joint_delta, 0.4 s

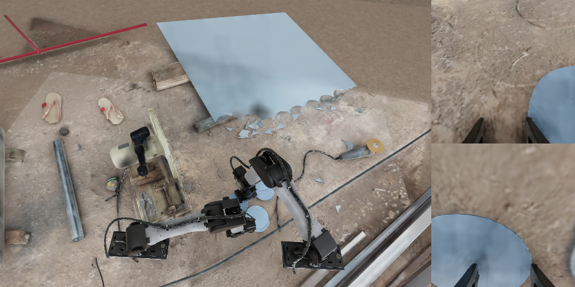R joints 34 166 82 -8 -3 9, 291 -102 15, -5 3 -100, 42 -91 -5, 51. L joints -72 181 98 -10 -53 -89, 239 2 14, 75 27 -61, 30 -95 -6, 41. Camera -111 44 1224, 52 1 -85, 5 -100 2

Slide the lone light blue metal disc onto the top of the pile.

R518461486482491506499 L500501506523534509502
